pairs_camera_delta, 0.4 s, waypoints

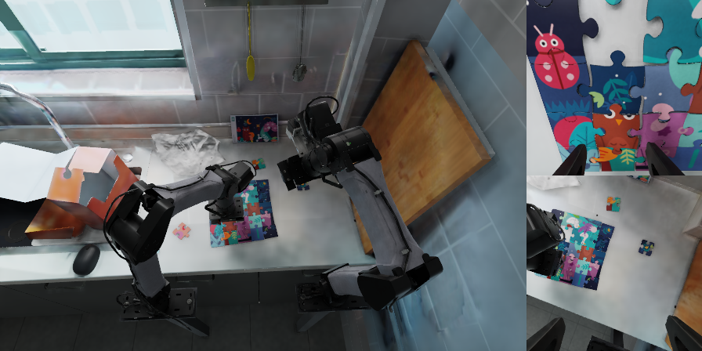R 95 -11 746, -19 15 97, 91 -34 23, 91. L -112 144 958, -2 55 84, 99 -10 9, 54. Camera 919, 1 -54 -84

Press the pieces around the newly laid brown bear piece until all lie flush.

R: position x=+0 y=+0 z=+0 rotation rx=+0.2 ry=+0.2 rz=-0.2 grip=+1 | L: position x=+0 y=-1 z=-2 rotation rx=+0.0 ry=-0.2 rz=-0.4 grip=+3
